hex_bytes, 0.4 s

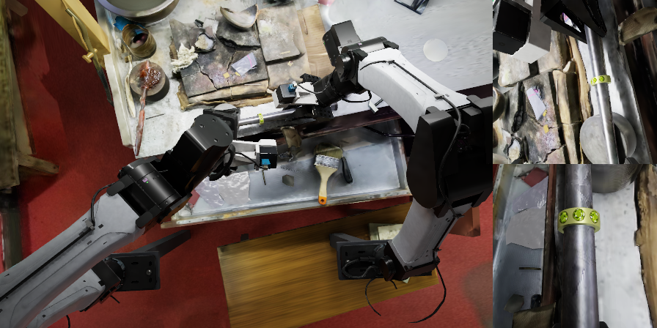R 103 723 211, -63 74 -23, -23 10 97, 22. L -21 598 145, 42 70 58, -2 64 -77, 63. Camera 753, 0 99 12, 100 0 0

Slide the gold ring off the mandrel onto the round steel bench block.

8FD79484184084B83CFFF800800800800800800580
